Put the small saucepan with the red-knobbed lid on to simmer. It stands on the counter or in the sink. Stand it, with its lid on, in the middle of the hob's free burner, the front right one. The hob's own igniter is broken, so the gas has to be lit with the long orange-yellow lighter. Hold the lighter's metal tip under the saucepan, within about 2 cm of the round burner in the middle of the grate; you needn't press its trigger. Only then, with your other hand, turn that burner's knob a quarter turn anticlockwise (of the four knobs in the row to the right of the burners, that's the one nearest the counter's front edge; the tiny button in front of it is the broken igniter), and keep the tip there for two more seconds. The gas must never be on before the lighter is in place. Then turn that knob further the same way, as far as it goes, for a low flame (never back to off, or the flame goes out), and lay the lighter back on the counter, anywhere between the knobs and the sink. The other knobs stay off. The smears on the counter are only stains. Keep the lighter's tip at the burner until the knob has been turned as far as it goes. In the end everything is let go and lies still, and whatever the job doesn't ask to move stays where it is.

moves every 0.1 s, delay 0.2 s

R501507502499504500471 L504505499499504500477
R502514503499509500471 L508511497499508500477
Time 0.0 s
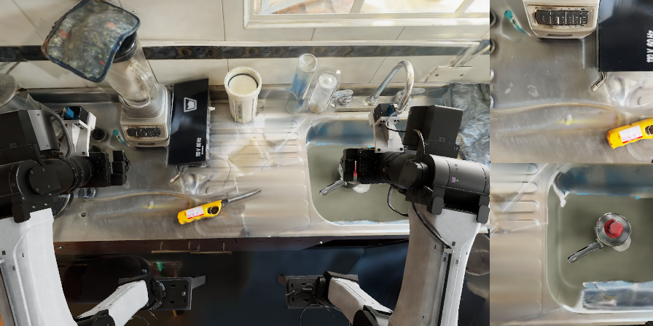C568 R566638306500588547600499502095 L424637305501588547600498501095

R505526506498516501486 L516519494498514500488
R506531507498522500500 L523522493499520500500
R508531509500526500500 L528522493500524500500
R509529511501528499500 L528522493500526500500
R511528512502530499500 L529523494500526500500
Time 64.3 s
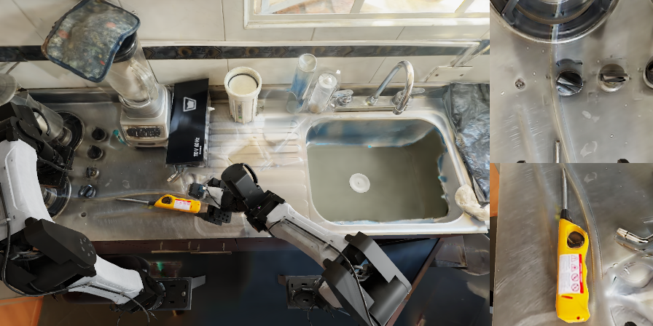C568 R467687294419558510515503599070 L379673309477597501507501600055

R498483502503500503500
R499490501
R499496501
hold
hold
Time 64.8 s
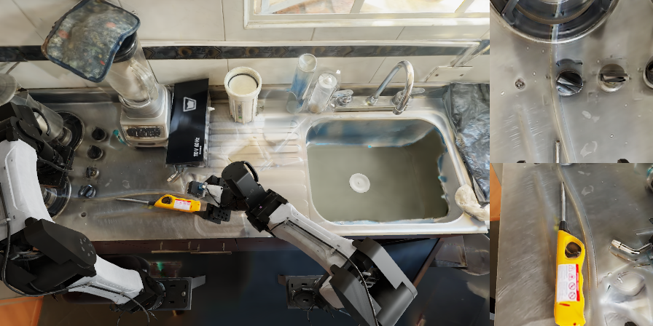C568 R466682295418555512515500599070 L379673309477597501507501600055

hold
hold
hold
hold
hold
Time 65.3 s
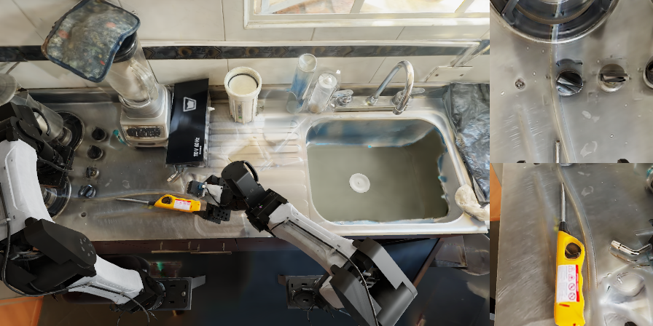C568 R466682295418555512515501599070 L379673309477597501507501600055

hold
hold
hold
hold
hold
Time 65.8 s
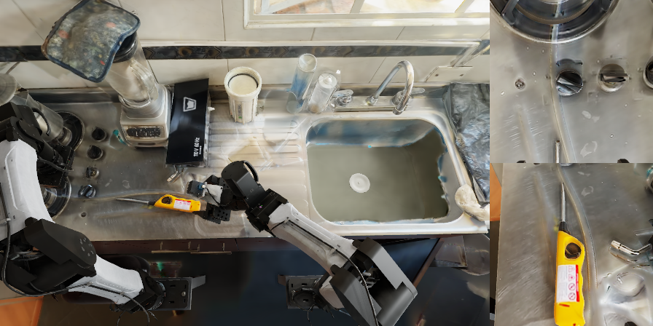C568 R466682295418555512515501599070 L379673309477597501507501600055

hold
hold
hold
hold
hold
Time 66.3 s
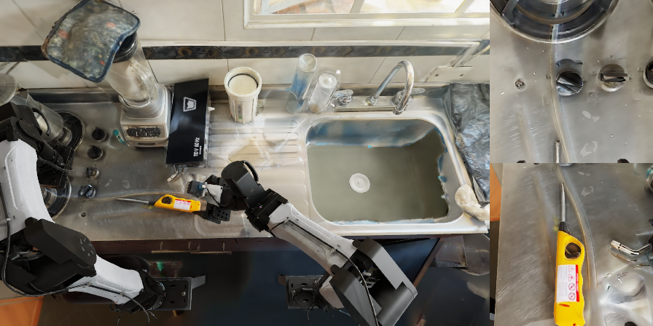C568 R466682295418555512515501599070 L379673309477597501507501600055

done
